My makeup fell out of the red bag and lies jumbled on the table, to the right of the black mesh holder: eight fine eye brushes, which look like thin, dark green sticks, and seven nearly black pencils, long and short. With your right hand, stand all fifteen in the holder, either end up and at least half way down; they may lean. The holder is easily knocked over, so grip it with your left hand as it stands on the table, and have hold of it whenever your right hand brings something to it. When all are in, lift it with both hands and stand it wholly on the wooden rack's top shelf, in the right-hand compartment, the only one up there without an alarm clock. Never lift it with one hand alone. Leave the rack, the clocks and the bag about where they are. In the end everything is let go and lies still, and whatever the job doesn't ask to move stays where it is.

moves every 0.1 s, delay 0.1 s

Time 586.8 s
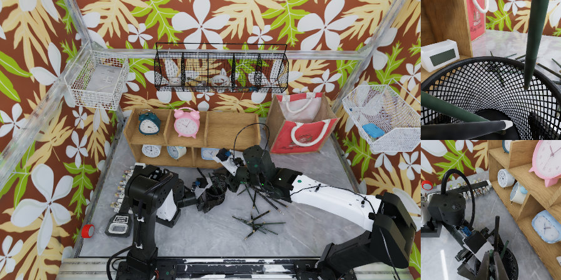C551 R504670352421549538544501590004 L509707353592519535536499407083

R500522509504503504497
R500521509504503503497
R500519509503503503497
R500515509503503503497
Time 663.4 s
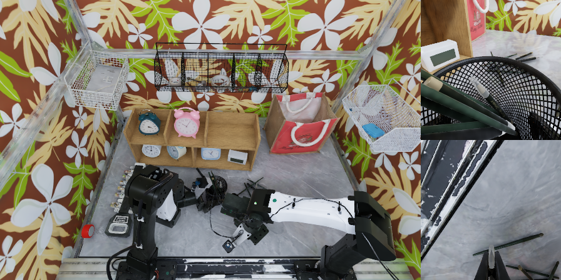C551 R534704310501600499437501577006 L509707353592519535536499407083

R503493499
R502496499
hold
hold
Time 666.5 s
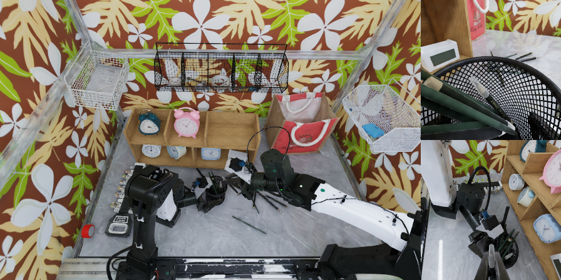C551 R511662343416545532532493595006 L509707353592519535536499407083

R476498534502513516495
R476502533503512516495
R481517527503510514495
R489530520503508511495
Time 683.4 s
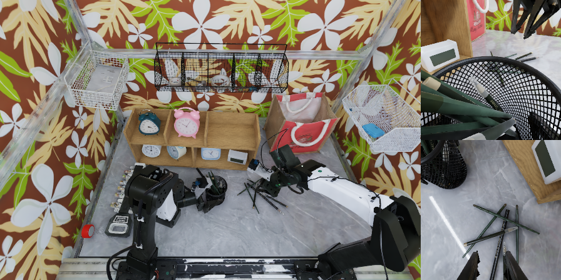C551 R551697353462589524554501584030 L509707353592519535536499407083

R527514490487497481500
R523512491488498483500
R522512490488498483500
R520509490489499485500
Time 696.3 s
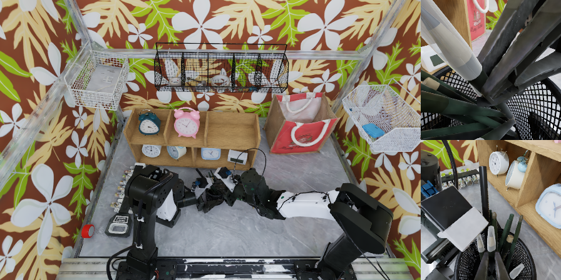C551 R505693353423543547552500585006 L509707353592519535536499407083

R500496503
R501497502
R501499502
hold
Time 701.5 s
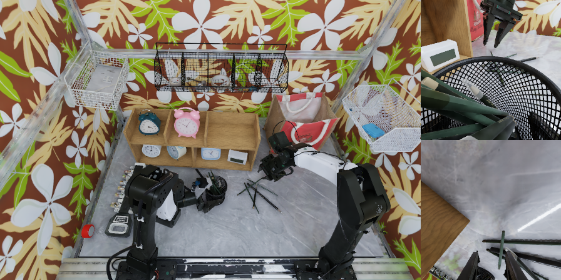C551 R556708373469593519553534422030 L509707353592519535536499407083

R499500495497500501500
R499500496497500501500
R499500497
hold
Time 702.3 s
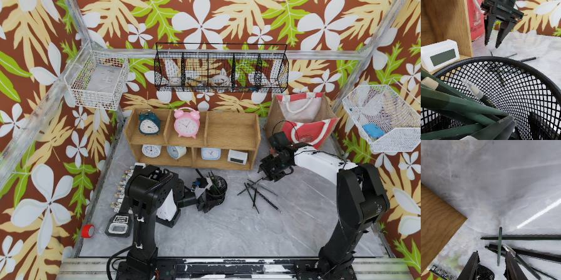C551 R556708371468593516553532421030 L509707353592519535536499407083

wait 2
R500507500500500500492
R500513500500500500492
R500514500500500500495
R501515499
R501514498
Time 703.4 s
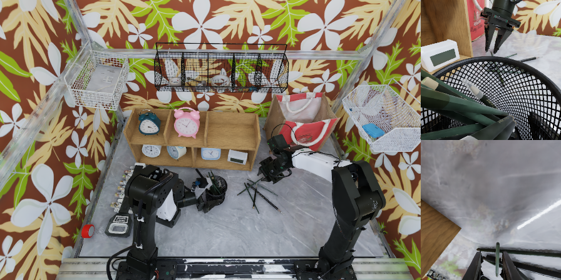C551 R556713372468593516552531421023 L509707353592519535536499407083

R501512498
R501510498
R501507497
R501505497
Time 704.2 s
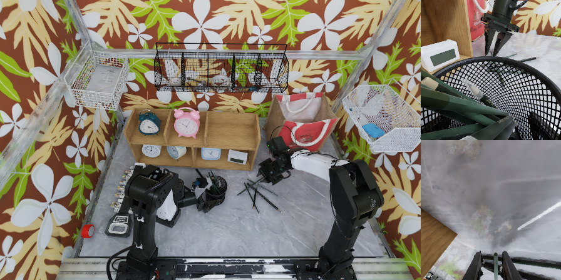C551 R556716372468593516552532421023 L509707353592519535536499407083

R500502498
hold
hold
R500499500501500500486
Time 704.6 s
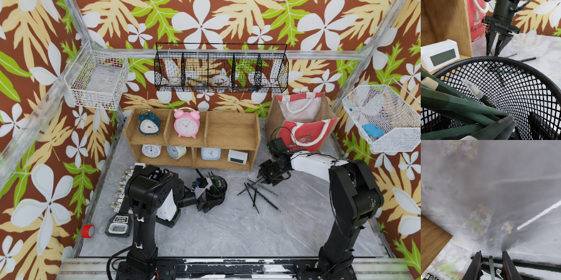C551 R556717371468593516552531421023 L509707353592519535536499407083

R500500500500500500486
R500499500500500500493
hold
hold
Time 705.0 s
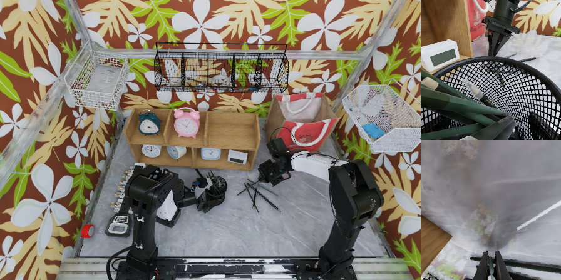C551 R556717371468593516552532421008 L509707353592519535536499407083

hold
R500499501500500500493
R500498501500500500493
R500487501
R500476500
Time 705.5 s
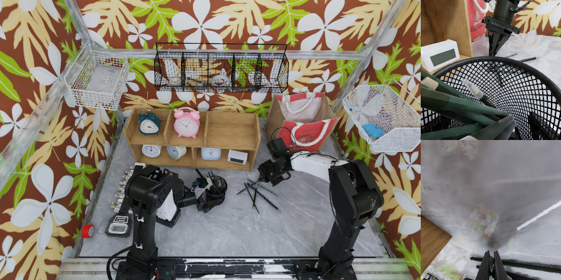C551 R556717371468593516552531421004 L509707353592519535536499407083

R499463502
R499452502
R499452501
R500459498
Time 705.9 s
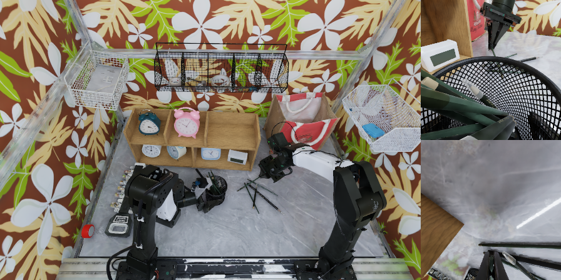C551 R556708372468593516552531421004 L509707353592519535536499407083

R501475495
R502486495
R501491496
R500491499
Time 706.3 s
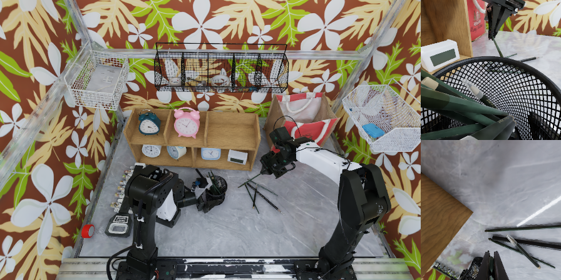C551 R556702372468594515553530420004 L509707353592519535536499407083

R499490501
R499490502
R499490502
R499491502
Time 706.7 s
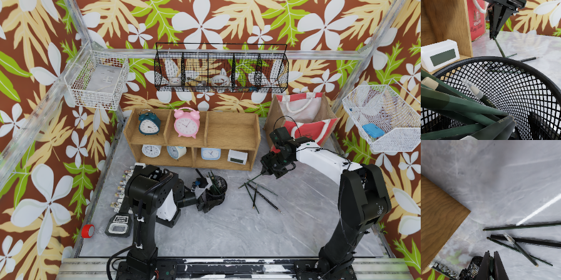C551 R556702371469594514553530420004 L509707353592519535536499407083

R499495501
hold
hold
hold
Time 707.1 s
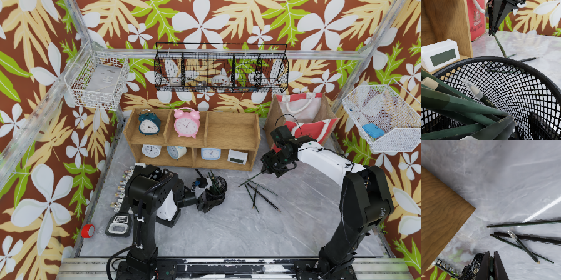C551 R556700372468593516552532421004 L509707353592519535536499407083

R500486500504496498497
R500471501507493497497
R501450501513488495497
R500436501516484492497
R497440495518482490497
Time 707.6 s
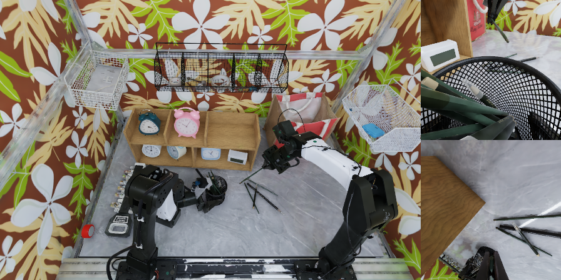C551 R556689373467592522556538426004 L509707353592519535536499407083

R494450490517481488497
R490469483516480487497
R486479483516480486497
R482483484518481487497
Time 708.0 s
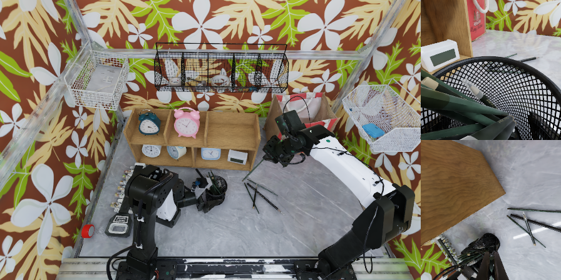C551 R552671370468589534571546447004 L509707353592519535536499407083

R481485485519481487497
R481487486520482487497
R481486489522483488497
R480486491522483488497
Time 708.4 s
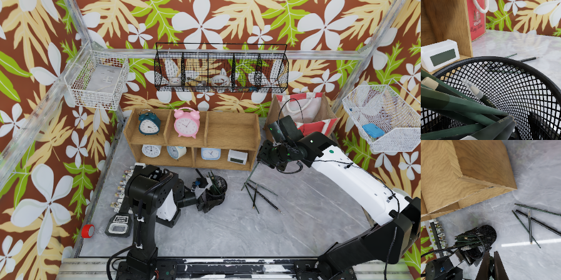C551 R544665362468585542584546471004 L509707353592519535536499407083

R479484492523483489497
R478482494524483489497
R477483493524483489497
R477482493524483489497
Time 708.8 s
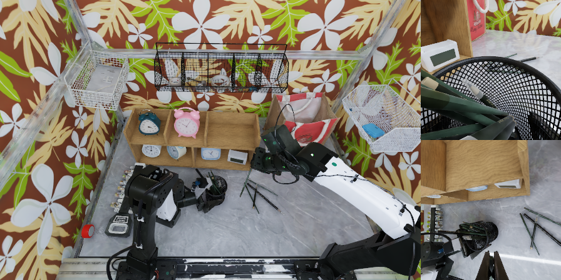C551 R536659356465578551591542497004 L509707353592519535536499407083

R477481493524484490497
R477480493524484490497
R476480493524484490497
R475479493525484490497
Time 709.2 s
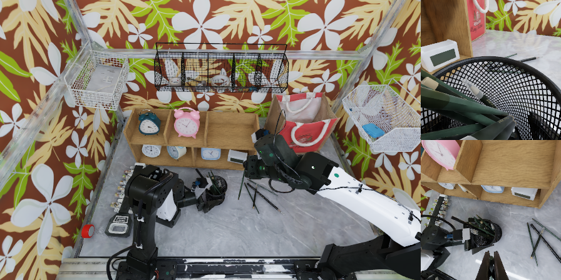C551 R528652350460570559592533523004 L509707353592519535536499407083

R474479493525484490497
R472484499524485491497
R470489505522486492497
R467501517519488493497
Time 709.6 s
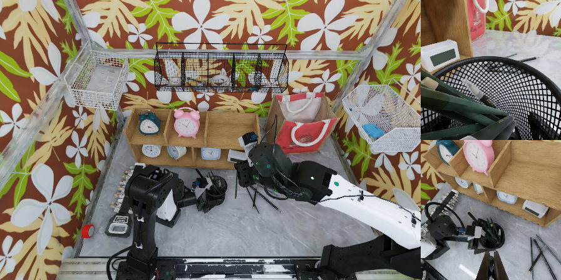C551 R520646346453561564587519546004 L509707353592519535536499407083

R462513526517490494497
R464520527513492494497
R465525528511493495497
R466523528511494498497
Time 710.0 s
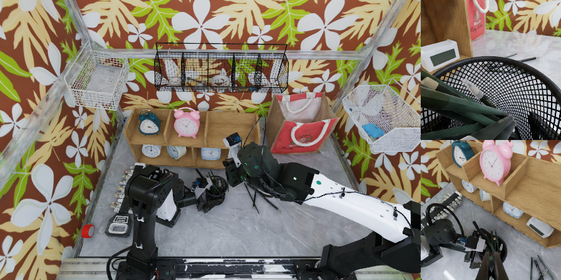C551 R511649351450556566582507557004 L509707353592519535536499407083

R471520525509495499497
R477530518507495500497
R483537512506496500497
R488531508505497501497
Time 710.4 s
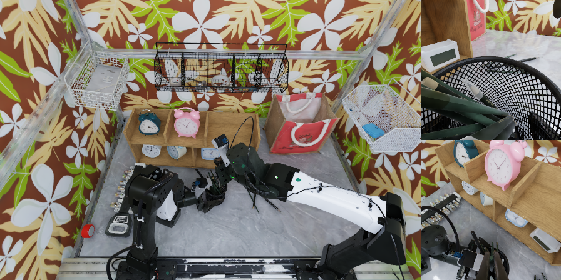C551 R505656356448553567580501561004 L509707353592519535536499407083

R491533506504498501497
R493533504504499503497
R495532503504499503497
R495531503503499502497
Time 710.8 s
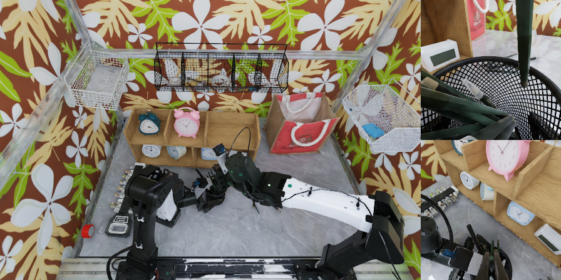C551 R504667356448553567578499562004 L509707353592519535536499407083

R494524503504500503497
R494523503503500503497
R496524502503500502497
R496520504
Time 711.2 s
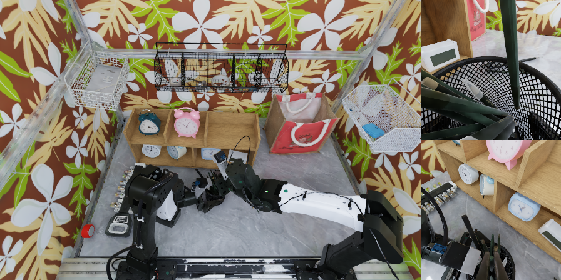C551 R505674356447552567578499562004 L509707353592519535536499407083

R496517503
R497515503
R498517503
R498518502
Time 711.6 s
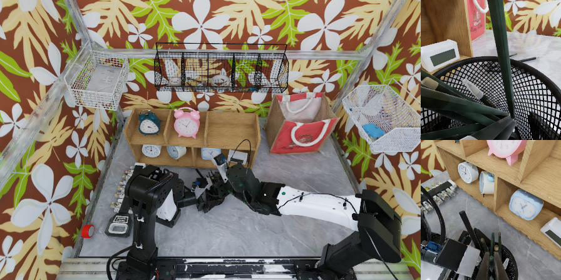C551 R505677356446550568578500562004 L509707353592519535536499407083

R498519502
R498517502
R498514502
R498512502
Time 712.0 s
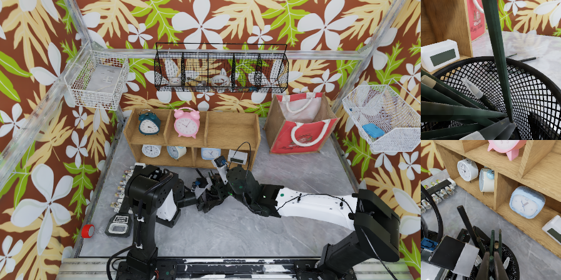C551 R505679355446550568578500562004 L509707353592519535536499407083

R498511502
R498511502
R499509502
R499504501
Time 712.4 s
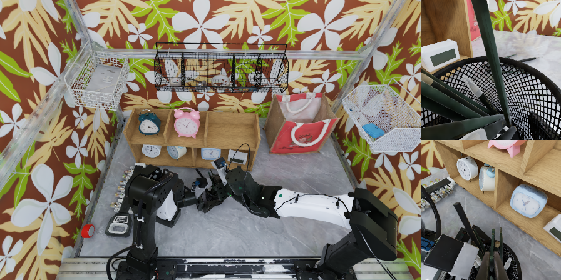C551 R504682356446550568578500562004 L509707353592519535536499407083

hold
hold
hold
hold
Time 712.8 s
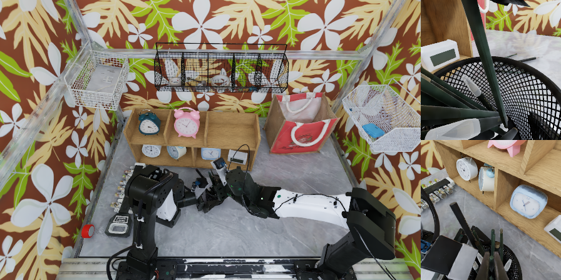C551 R504682356446549569579499562004 L509707353592519535536499407083

hold
hold
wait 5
R500501500499500499517
R500501500499500499517
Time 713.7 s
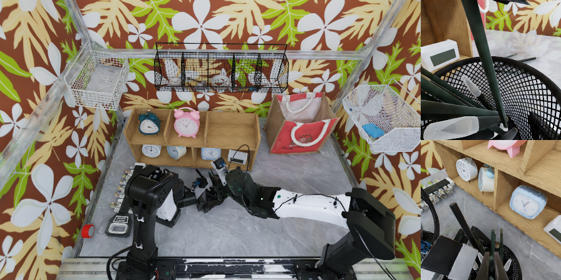C551 R504682356446549569579499562006 L509707353592519535536499407083

R500501500499500499513
hold
hold
R499498501
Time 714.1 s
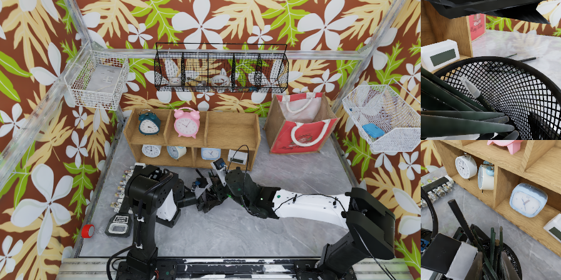C551 R505683356447550568579499562020 L509707353592519535536499407083

R503488495
R507478490499501501500
R513462483498503502500
R518446478498504503500
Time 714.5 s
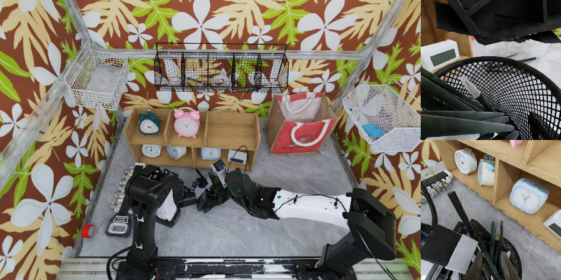C551 R506684354448553567578497562020 L509707353592519535536499407083

R523441478497506504511
R528448479496508502511
R537472487491511499506
R543491494488514497500
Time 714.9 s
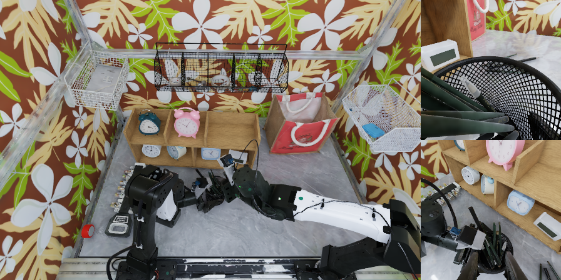C551 R510666347448552568580502560030 L509707353592519535536499407083

R548509503485517497500
R550516509485518498500
R543513511487516499500
R541512509487515501500
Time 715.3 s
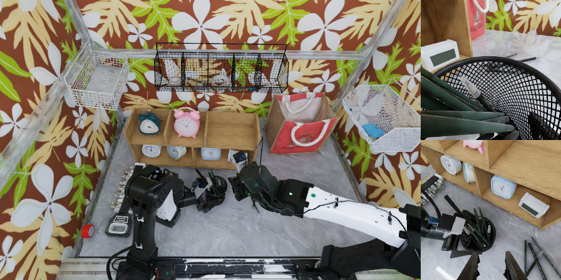C551 R522668348461563568588504547030 L509707353592519535536499407083

R540514508486514501500
R535512506488513502500
R536513506487513502500
R536515505487513502500
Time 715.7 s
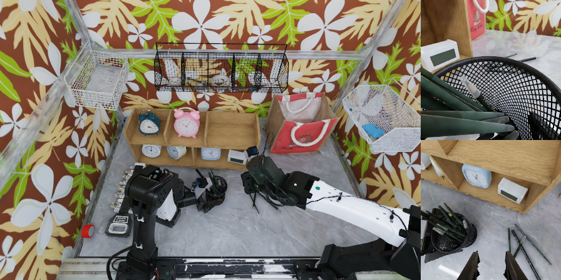C551 R534673353473571565595507532030 L509707353592519535536499407083

R533514504488512502500
R535516505487513502500
R536519505486513502500
R533518504487512501500
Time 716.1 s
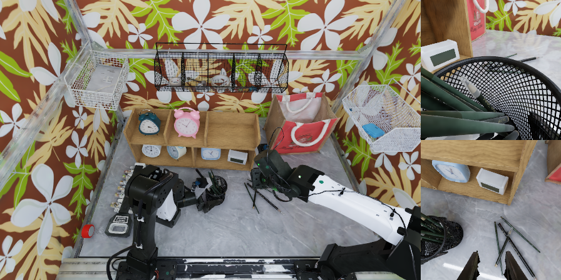C551 R544677356482578560598510518030 L509707353592519535536499407083

R533521505485512500500
R533523504484513500500
R528519504486511501500
R522520504486514502500
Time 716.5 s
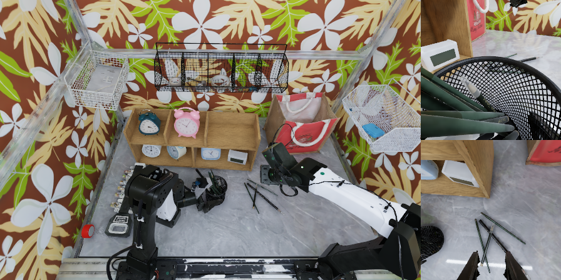C551 R556684359491586551600509502030 L509707353592519535536499407083

R514522503485515502500
R501530502483517501500
R492534499482519501500
R492525496487515501500
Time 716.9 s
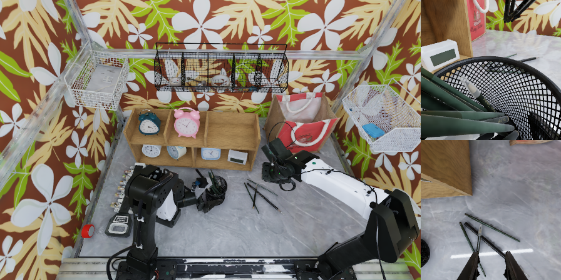C551 R560693362499592538599507487030 L509707353592519535536499407083

R490520494489514502500
R489515494491513502500
R487515496491512501500
R489516495491511501500
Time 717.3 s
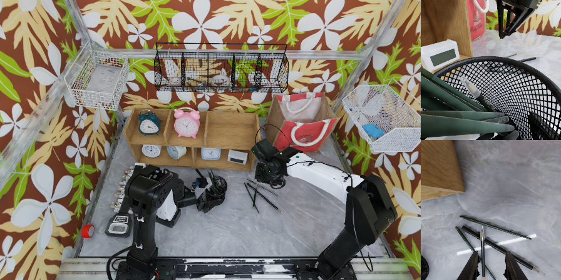C551 R556700363504596528596504473030 L509707353592519535536499407083

R494511493492508500500
R496508493493507501500
R496506494494507501500
R496507494494506500500
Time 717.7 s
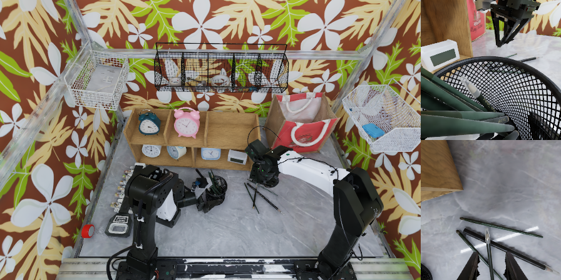C551 R553704363506597523594502466030 L509707353592519535536499407083

R495508493494506500500
R496508493494505500500
R496508493494505500500
R497505494495505500500
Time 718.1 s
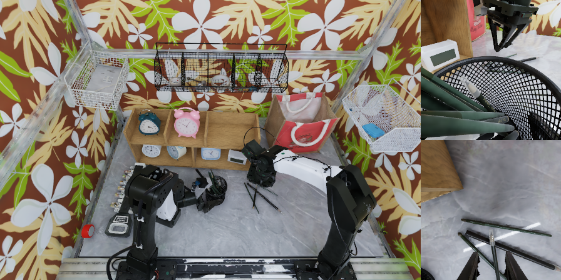C551 R551707363506598520593502462030 L509707353592519535536499407083

R499503493495504500500
R500501493496502500500
R501500493496502500500
R501500494497501500500
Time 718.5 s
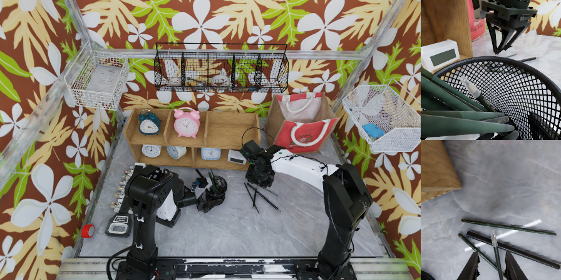C551 R551708363507598518592501460030 L509707353592519535536499407083

R501500494497501500500
R501500495
R501500496
R501500498
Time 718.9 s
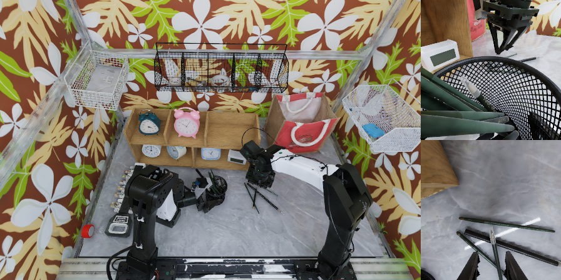C551 R551708361507599516591500459030 L509707353592519535536499407083

hold
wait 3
R500507501
R501512501500501500500
R501514501
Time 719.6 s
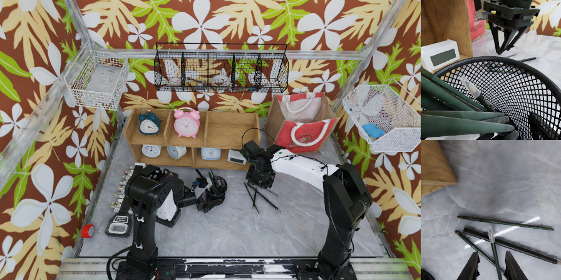C551 R551708361507599515591500459030 L509707353592519535536499407083

R502517499
R502517498
R502516499
R502514499
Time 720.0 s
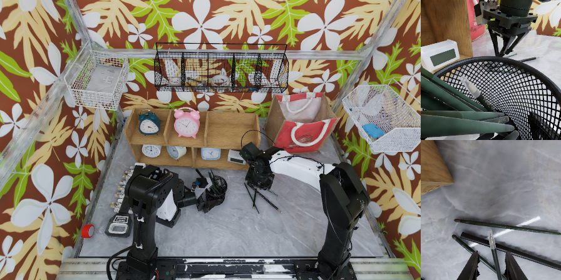C551 R551711361507599515591500459030 L509707353592519535536499407083

R502514499
R502514499
R502515499
R503512498
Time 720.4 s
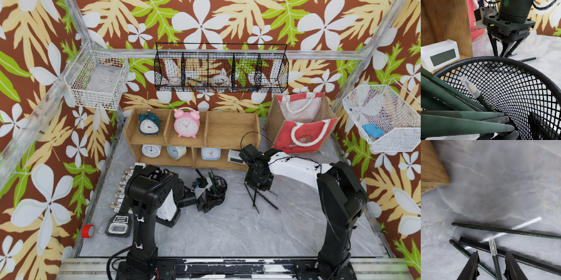C551 R551714361507599515591500459030 L509707353592519535536499407083

R503509498
R503507498
R503506498
R503506498
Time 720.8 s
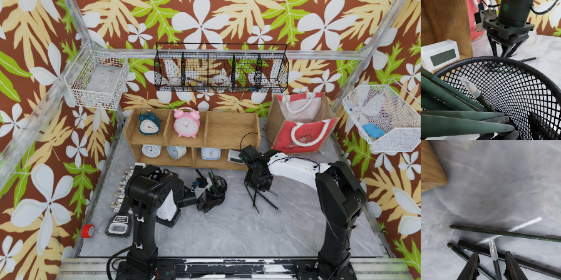C551 R550715361507599515591500459030 L509707353592519535536499407083

R503506497
R503505498
R502503499
hold
